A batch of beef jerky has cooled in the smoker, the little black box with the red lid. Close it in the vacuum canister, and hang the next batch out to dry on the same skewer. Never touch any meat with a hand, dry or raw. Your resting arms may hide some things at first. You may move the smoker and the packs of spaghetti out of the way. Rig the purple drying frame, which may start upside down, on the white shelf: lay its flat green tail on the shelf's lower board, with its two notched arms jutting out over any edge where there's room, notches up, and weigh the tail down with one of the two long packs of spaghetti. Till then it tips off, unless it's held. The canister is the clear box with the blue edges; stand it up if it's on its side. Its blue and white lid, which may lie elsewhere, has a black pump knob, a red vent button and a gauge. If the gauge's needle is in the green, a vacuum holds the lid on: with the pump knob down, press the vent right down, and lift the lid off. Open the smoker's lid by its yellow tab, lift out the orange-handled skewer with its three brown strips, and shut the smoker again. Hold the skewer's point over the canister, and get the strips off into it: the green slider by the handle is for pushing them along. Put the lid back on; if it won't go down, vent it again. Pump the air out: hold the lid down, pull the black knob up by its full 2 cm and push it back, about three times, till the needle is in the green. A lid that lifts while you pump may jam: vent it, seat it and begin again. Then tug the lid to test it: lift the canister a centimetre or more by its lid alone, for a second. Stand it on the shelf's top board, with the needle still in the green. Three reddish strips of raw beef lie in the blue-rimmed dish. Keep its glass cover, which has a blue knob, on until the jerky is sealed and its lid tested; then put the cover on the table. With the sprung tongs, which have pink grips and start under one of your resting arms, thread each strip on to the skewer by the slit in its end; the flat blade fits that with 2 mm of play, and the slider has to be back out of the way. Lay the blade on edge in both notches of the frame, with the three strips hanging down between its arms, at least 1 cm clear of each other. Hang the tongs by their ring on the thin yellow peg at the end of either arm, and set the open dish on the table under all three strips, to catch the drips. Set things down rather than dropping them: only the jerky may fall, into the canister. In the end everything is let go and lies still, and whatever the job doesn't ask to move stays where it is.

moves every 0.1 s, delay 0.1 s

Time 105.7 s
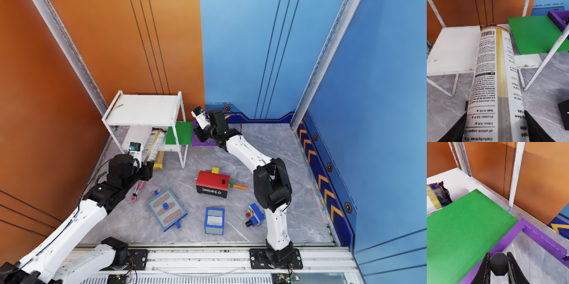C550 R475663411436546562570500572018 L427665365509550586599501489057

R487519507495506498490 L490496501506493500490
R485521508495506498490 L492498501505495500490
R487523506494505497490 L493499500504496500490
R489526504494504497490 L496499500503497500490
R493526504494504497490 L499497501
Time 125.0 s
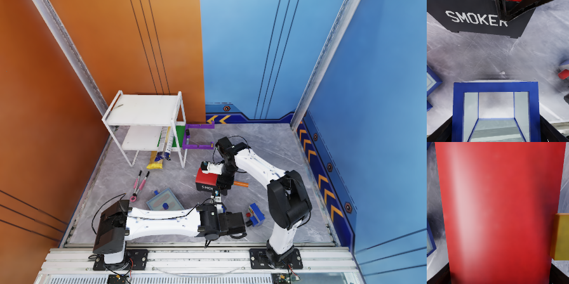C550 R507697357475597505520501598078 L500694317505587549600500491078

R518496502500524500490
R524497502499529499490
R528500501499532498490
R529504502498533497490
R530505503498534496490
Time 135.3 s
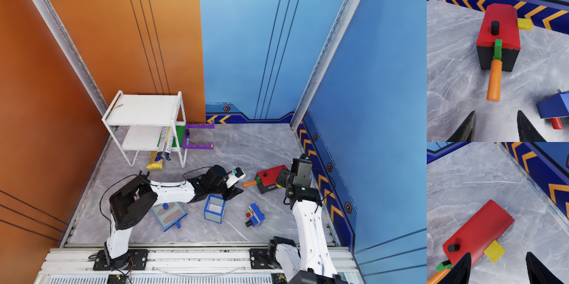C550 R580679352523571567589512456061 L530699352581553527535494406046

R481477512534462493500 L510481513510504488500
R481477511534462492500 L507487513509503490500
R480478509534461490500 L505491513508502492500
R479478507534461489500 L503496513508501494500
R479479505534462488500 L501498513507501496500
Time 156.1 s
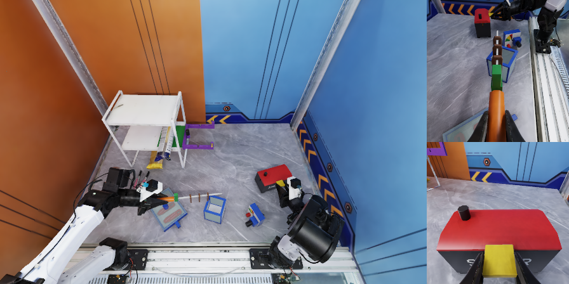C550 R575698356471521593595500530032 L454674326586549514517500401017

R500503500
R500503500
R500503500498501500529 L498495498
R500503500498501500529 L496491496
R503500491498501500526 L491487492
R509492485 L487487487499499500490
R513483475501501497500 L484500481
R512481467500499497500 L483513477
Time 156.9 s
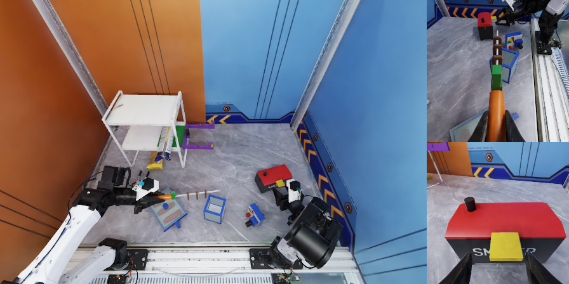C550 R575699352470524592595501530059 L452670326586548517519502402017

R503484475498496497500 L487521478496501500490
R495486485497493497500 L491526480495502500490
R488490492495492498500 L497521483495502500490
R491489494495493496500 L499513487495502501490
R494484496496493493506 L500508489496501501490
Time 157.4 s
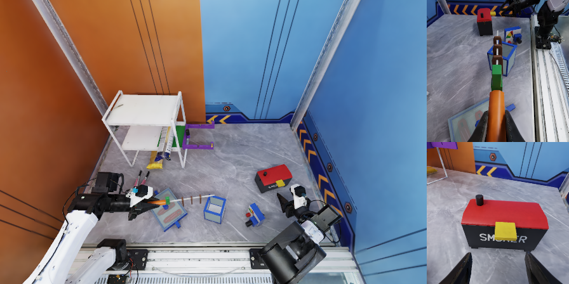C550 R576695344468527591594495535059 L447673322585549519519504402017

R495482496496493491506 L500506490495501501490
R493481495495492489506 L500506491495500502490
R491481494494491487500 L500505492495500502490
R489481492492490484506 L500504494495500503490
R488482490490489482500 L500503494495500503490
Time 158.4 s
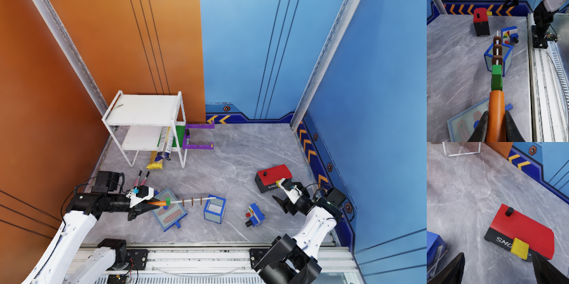C550 R567682340455551573570470564077 L449670320584552516516505401017

R490492485488489477500 L498492498492495517490
R491494485488489477506 L496501498490493517490
R493494486489490476505 L496502499490493517490
R494495487489490476506 L496500499492494516490
R496496487490491476500 L496499500493494516490
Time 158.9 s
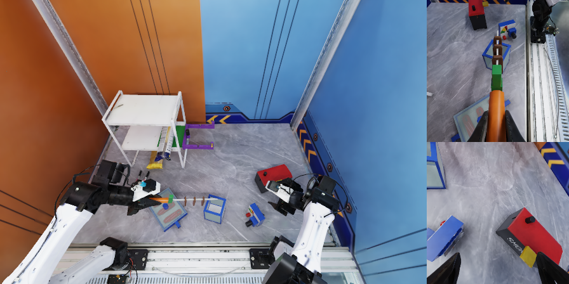C550 R559680336455569556545463581086 L451662320576564513514504401018

R498497487491491475506 L496498500494494516490
R499498489492492475505 L497498500494494516490
R500499490492493475506 L496499500494494516490
R501500491493494475500 L496498500495494516490
R503500492494495475500 L496498500495494516490
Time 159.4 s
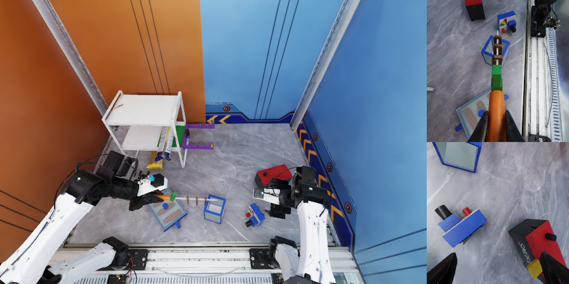C550 R552682330463585537513465593094 L454657321567574510513502401018

R504501494495496475500 L496498501496494516490
R504502496496497475500 L496498501496493516490
R504503497497497475500 L496499501496493516490
R504504499497497476500 L496498501496494517490
R504506500498498476500 L496498502496494517490
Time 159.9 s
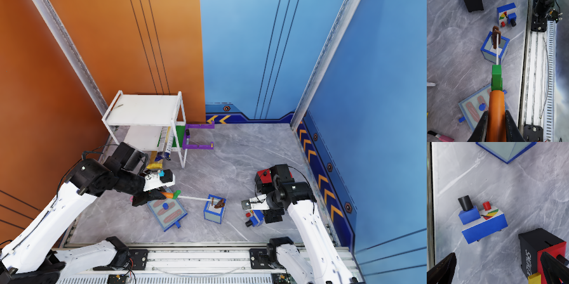C550 R546686325481596522482474595095 L457652321557582508513501401018

R503507501499497476500 L493502502497494514490
R501508501500497477500 L489507500498494511490
R502509502501498478500 L487509499499494509490
R504509502502499481500 L488508499499495507490
R506508502503501483500 L490507499500496506490
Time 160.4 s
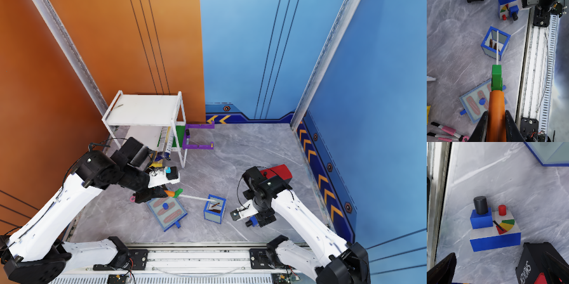C550 R541693322503599511460491591095 L458651321550586507515499401018

R508504504504503488500 L490506500500497506490
R507502505505504490500 L492505500500497505490
R506501506505503491500 L494504499500498504490
R503503505504502491500 L497503499
R503504505504502491500 L498502499
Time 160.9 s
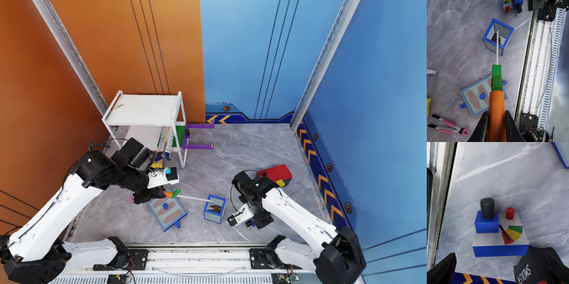C550 R541697321514599509453498588095 L456652321545589509518500402018

R504501506505503493500
R504500506505503494500
R504500507505503494500
R504499507505504495500
R505498507506504496500
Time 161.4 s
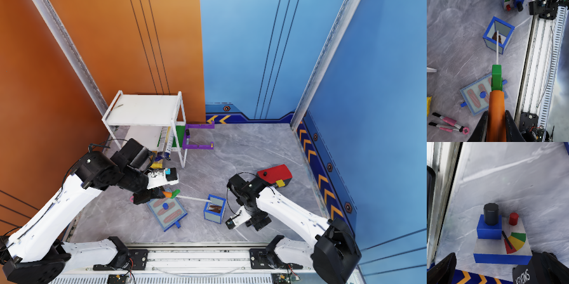C550 R540699320519598507450503587095 L456652321545589509519501402018

R505496507507505497500
R505496507507505497500
R505495507507505497500
R505495507506505497500
R504496506505504498500
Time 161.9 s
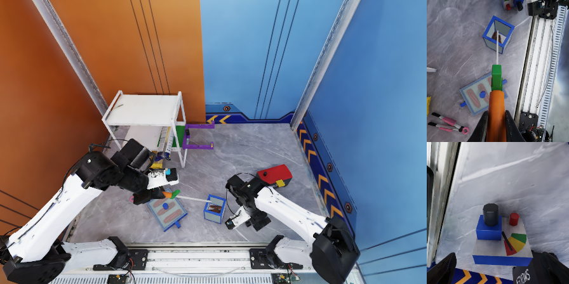C550 R540699320521597508451503587095 L456652321544589509519500402018

R503496505504503499500
R501497504503501499500
R500497503
R499498502
R499498501
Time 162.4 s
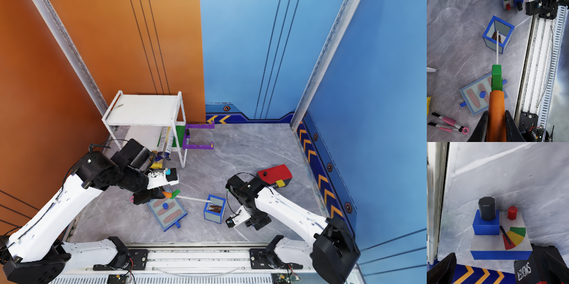C550 R541699321524597511454501589095 L456652321544589509519500402018

R498498501
R498499500
R498499501
R498499500
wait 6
L502502502502497497490
L502504504503493495490
L504506507505490493490
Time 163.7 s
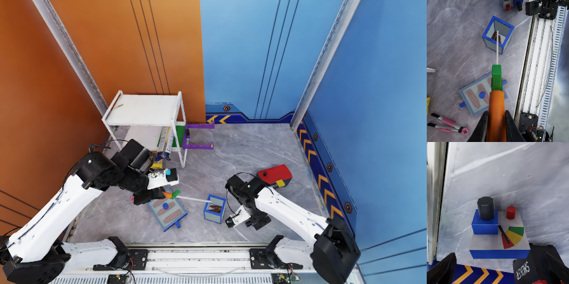C550 R541698322523597512453500588095 L456653321545589509519500402018

L506504511506489492490
L508504514507488491490
L509505517508487492490
L509506519508487492490
L510505521509486492490
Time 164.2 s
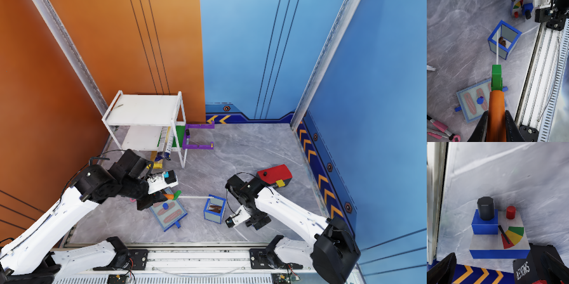C550 R541698322523597512453500588095 L457658322551585517530501405017

L510507523510486491490
L512507524510486491490
L513508526510485490490
L515508528511484490490
L517511530512483489490
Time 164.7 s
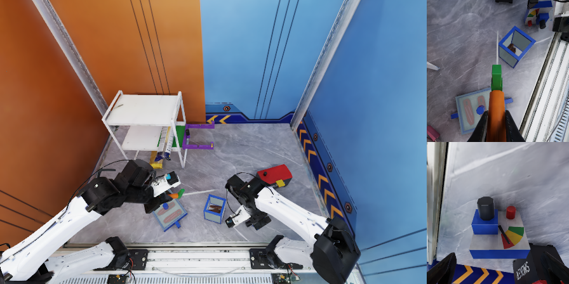C550 R541698322523597512453500588095 L459666325554580528543503410017

L518511532513482488490
L519510535513482487490
L520508537514482487490
L521507538514482486490
L522507537514482486490
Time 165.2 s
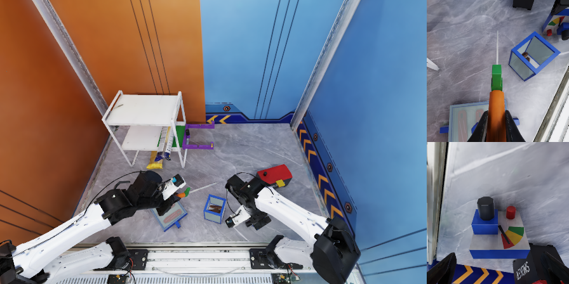C550 R541698322523597512453500588095 L464678331554573541556505417017

L522508537513483487490
L522506536513484487490
L521503535513485487490
L520502534512485487490
L519501533512486487490
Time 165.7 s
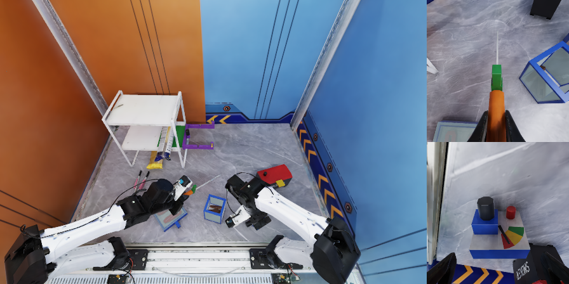C550 R541698322523597512453500588095 L471690338553567553567505426018

L519501532512486488490
L519502531512486488490
L519503530512486488490
L518502530512487488490
L516500529512487488490
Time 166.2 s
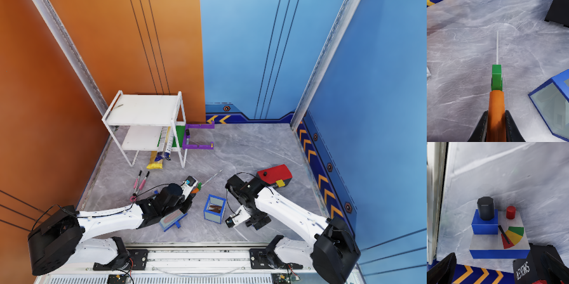C550 R541698322523597512453500588095 L476700345550561561575505434018

L516498528512488488490
L515497527511488488490
L513496524510489489490
L511494522510490490490
L511492521510491491490
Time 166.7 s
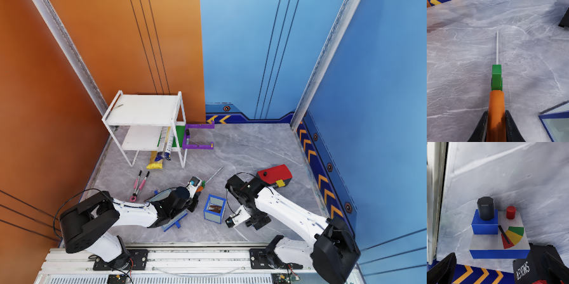C550 R541698322523597512453500588095 L481708351548555568580503441018

L511492520509491491490
R502505501 L510492520508491492490
R503511502 L511490520508492492490
R505522503 L511490519508492492490
R507532503 L510491518508492493490
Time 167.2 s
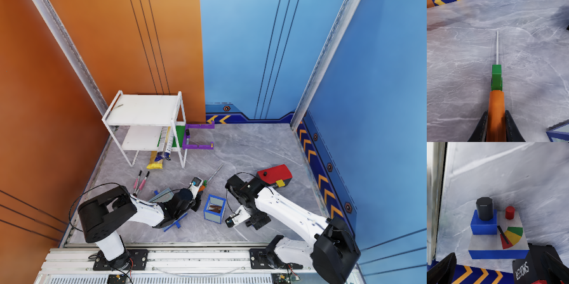C550 R541699322523597513453499588095 L483712354547551572583502444018

R507528502 L508489515507493493490
R505527504 L507490515507494494490
R504525506 L506491514506494494490
R505525504 L506492514506494495490
R505521502 L506495513506494495490
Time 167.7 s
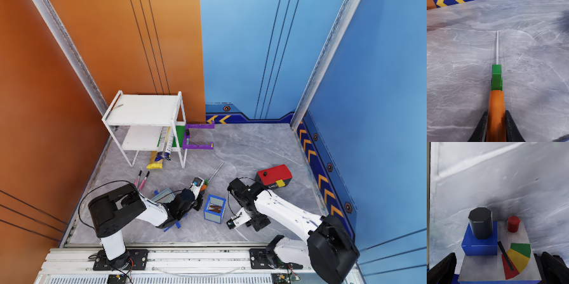C550 R543707323522597513453499588095 L485714356547548574584501446018

R504517502 L505498512506494496490
R504515501 L504499511505494496490
R505514500 L503500510504495497490
R505512499 L502501510504495498490
R505510498 L501503509503495498490
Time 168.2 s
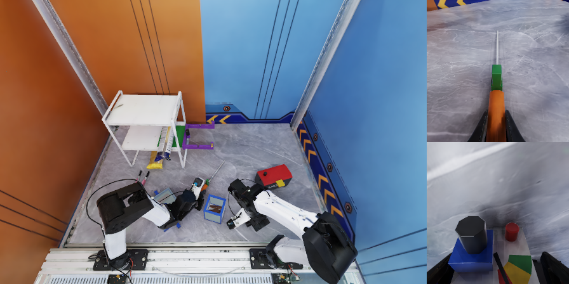C550 R543710324521597514453498588095 L486716357547546576585500447018

R505509497 L501505508503495498490
R506509496 L500505507503496499490
R505508497 L499504507502496500490
R503505498 L499502506502496500490
L498502506502496501490
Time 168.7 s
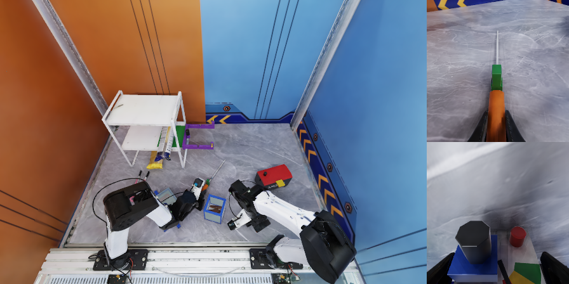C550 R544712323523597512453500588095 L487717358547543577585499448017

L498502506502496501490
L498502506502496501490
L498501505501496501490
L498501504501497501490
L498500502
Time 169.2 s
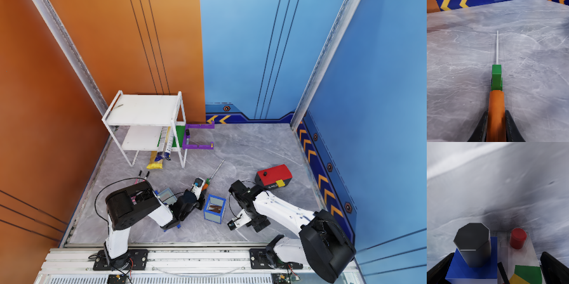C550 R544713323523597512453500588095 L487717359546543578586500449017

hold
hold
hold
hold
hold
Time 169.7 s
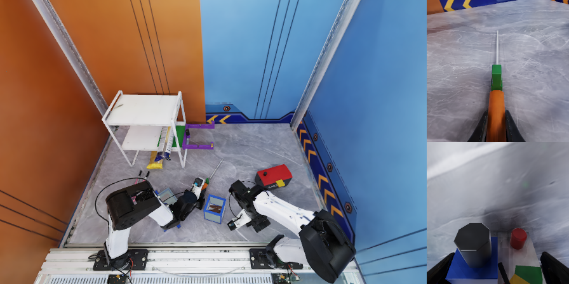C550 R544713323523597512453500588095 L486717359544542579587501451018

R500499500500501500460 L501500500499500500529
R500499500500501500460 L501500500499500500529
R500494500500501500460 L498497495500500499524
R500489500500501500460 L497492492
R500479500500501500460 L492485484502500498500
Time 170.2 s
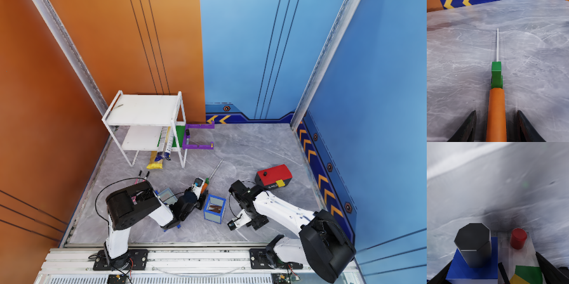C550 R544713323523597512453500588076 L486718359543544579587501451045

R500470500500501500460 L487479477503501497500
R499467502 L487477478504500497500
R499469503 L489476484504499496500
R500479500 L493482493503499496500
R500485500 L494488497502499497500
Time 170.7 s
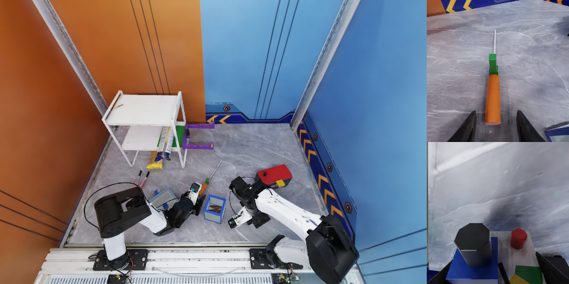C550 R544706323523597511453501588076 L483714351545542579587501450045

R499489501 L496492499502499498500
R498489503 L496493499
R497489504503500502490 L497493499
R497489505503500502490 L497493499
R497491504503500502490 L499493500
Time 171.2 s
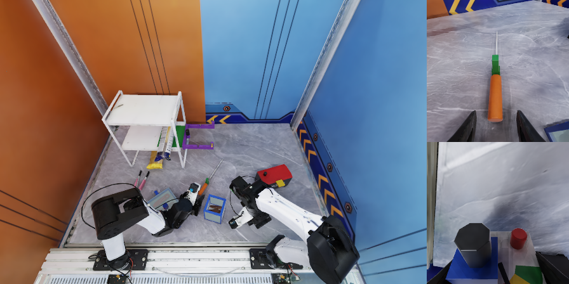C550 R545705322524597510453502588076 L482713351544542580587502451045

R498495503 L500492500501500497500
L501494501
L501496501
L501498501
hold
